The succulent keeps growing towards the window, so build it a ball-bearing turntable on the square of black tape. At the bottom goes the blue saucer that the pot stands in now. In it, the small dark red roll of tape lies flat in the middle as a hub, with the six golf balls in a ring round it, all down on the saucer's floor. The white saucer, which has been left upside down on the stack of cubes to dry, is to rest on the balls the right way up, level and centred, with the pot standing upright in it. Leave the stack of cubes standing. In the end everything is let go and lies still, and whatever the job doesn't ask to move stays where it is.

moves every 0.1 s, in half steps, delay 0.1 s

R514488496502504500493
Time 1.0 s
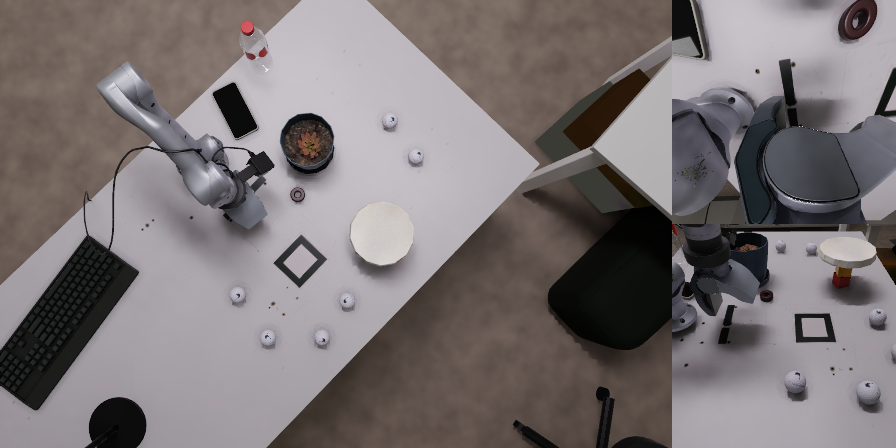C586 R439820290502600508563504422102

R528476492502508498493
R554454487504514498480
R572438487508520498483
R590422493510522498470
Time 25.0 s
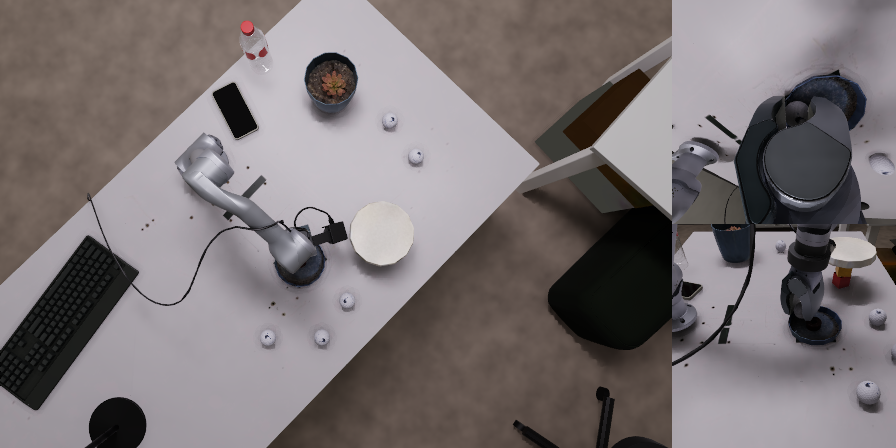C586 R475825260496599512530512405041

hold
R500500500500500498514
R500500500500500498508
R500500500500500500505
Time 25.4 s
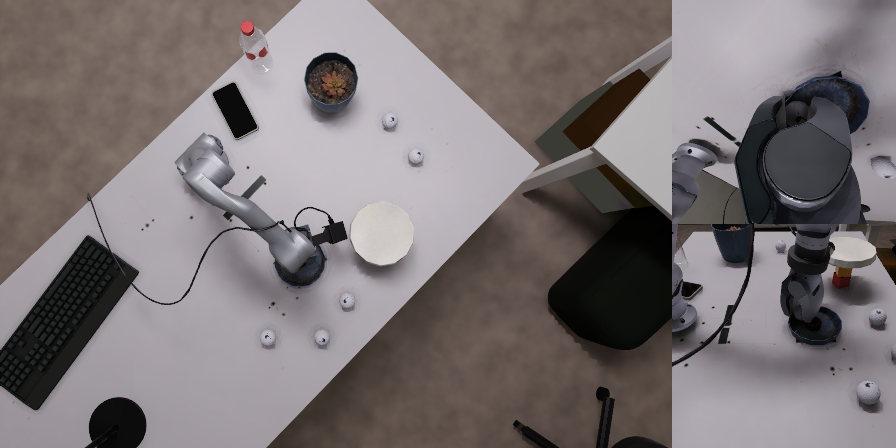C586 R475826260496599512530512405046

hold
hold
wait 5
R500480500
R500460500
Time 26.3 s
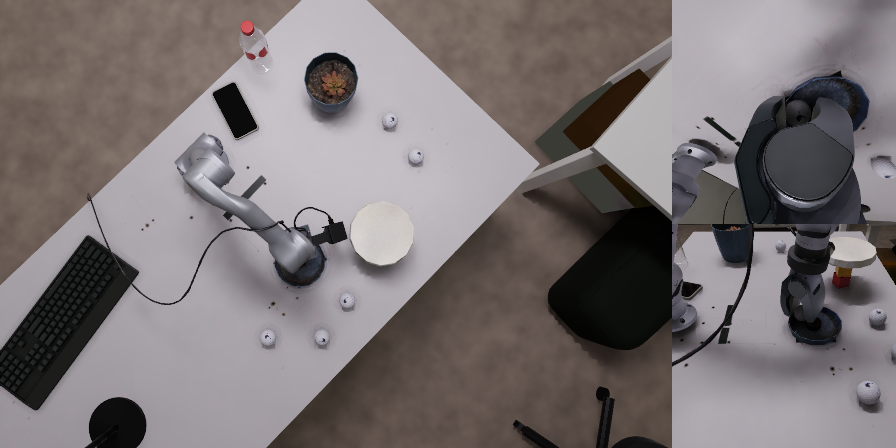C586 R475825260496599512530513405048

R510448484496504498500
R518446470496510498500
R531464446494518496500
R539486428492524496500
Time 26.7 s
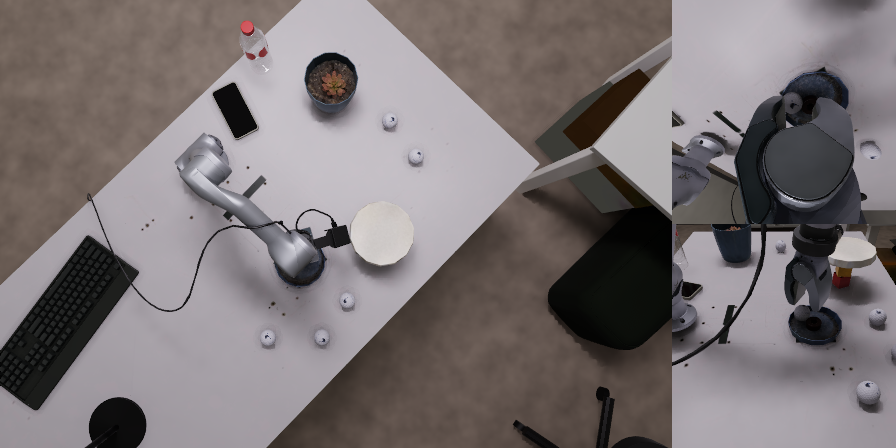C586 R479815254498600510523510403048

R543494408490532496505
R547494390488536494505
R545496382486540494506
R539498380486542494500
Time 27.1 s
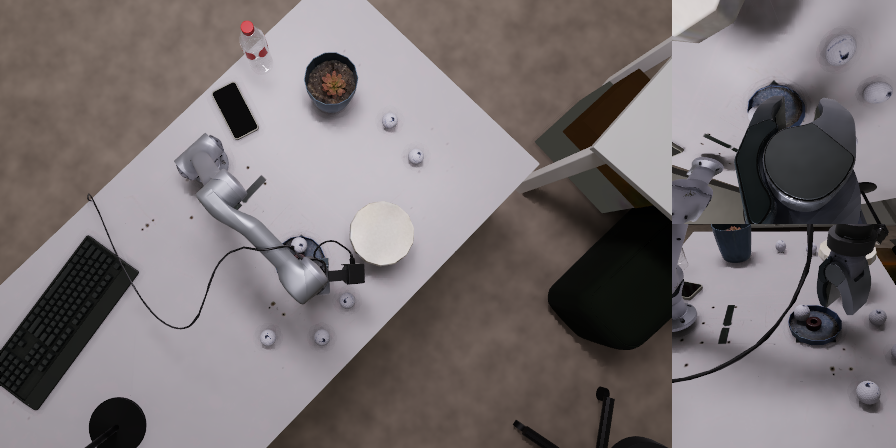C586 R487814236503600502501502400053

R533500378488542492505
R527502376488544490500
R515506392488538492500
R509506410490532492500
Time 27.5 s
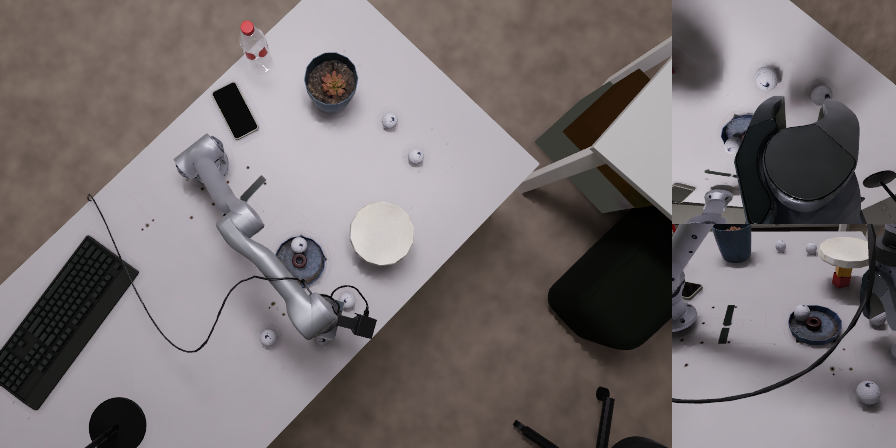C586 R494814212508599491470494405058

R505504440494524494500
R500504460496516496500
R498502482498506498500
R496500494
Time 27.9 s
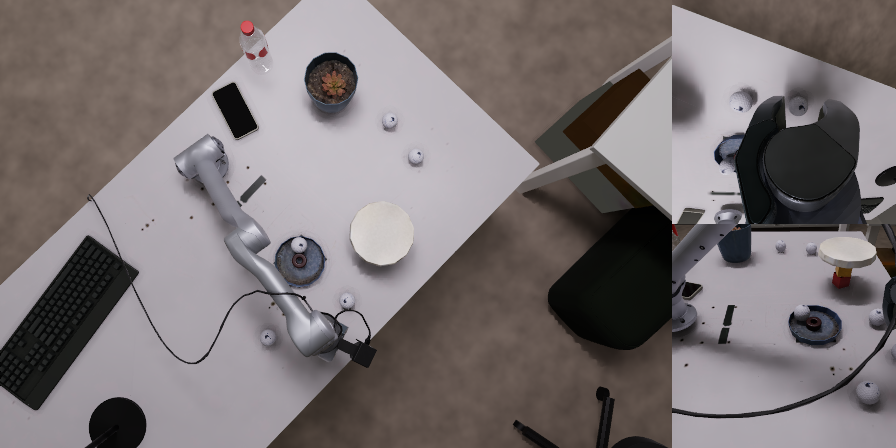C586 R496815201510598486456492411058

hold
hold
R500516496
R500532492
R498544494
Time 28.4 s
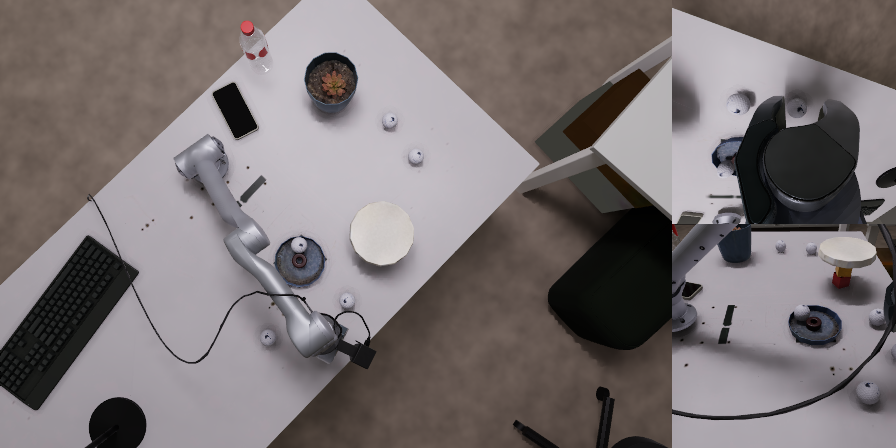C586 R496817199510598485456491411058

R500546494
R500540496
R500530496
R498522494
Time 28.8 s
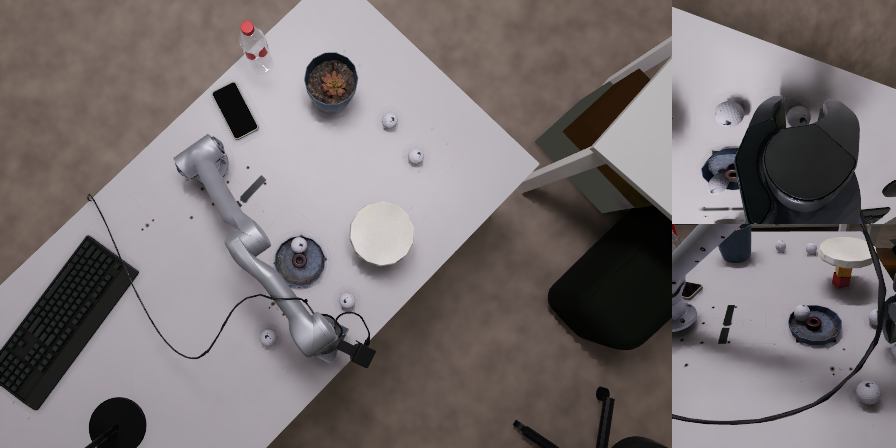C586 R496825198510598485456491411058

R498518492
R498510496500502502460
R498502498500502500460
R500500500500500500460
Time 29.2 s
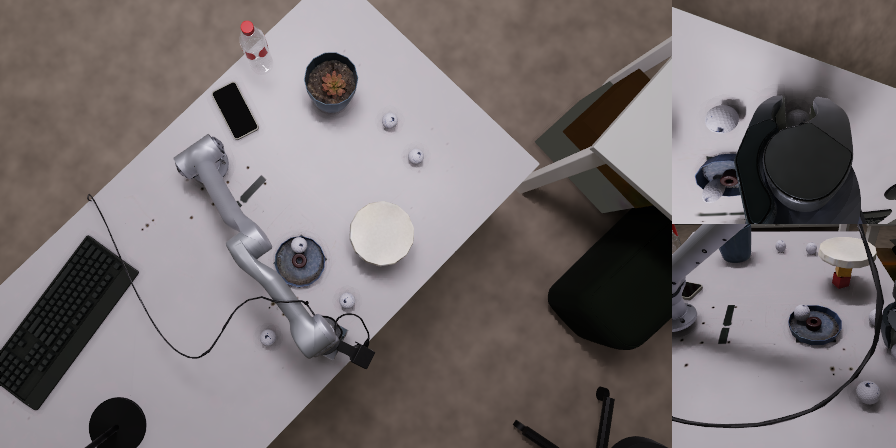C586 R496828197510598485455491411043

R500500500500500500460
R500500500500500500460
R500500500500500500460
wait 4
R498478502
R496458506
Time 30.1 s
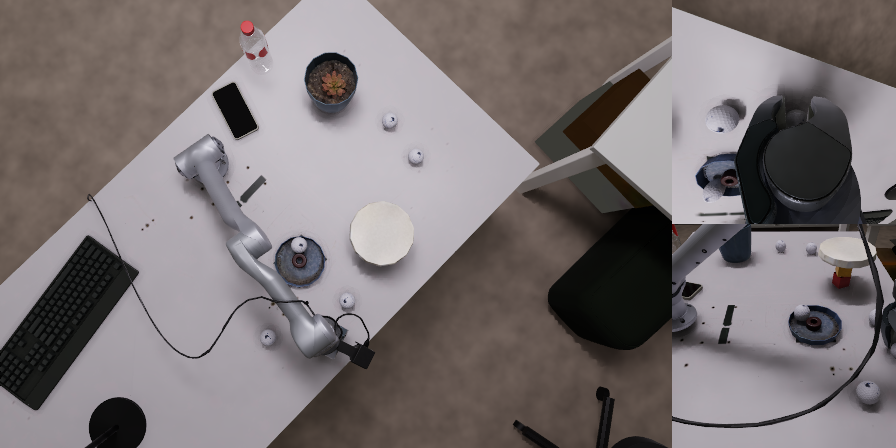C586 R496827198509599486455491411042

R500442522502502498490
R502438538504504498490
R507458570508510498490
R511480596514514496490
